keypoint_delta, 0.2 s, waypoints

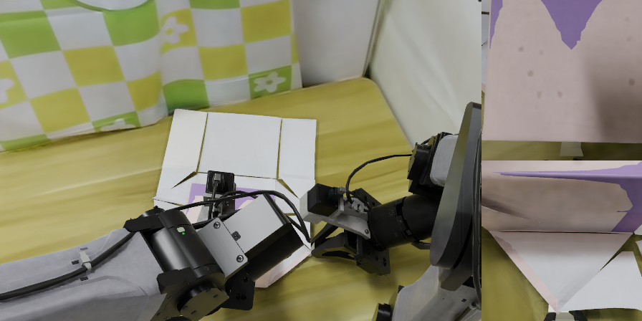R 112 707 346, -73 68 6, 8 1 100, 12. L -32 642 282, 2 89 46, 99 3 -10, 16. Camera 726, 0 82 57, 100 0 0

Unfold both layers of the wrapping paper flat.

R500500500501501512499500488 L503503506499499501508500500
